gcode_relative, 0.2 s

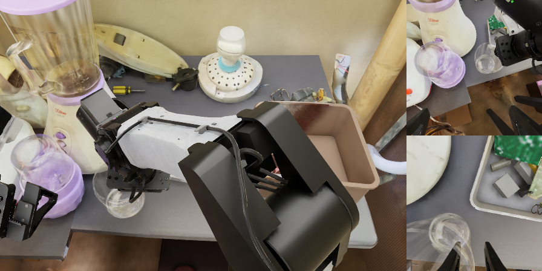R 309 79 69, 33 3 -94, -4 -100 -4, 30. L 208 227 215, 60 -24 -77, -36 -93 2, 94. Camera -57 -20 665, 62 -2 -78, -3 -100 0

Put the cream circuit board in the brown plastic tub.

T1 G91 G1 X-0.3 Y0.1 Z0.2 A0.0 B0.0 C0.0 S30.0
T2 G91 G1 X0.0 Y0.0 Z0.0 A0.0 B0.0 C0.0 S94.6
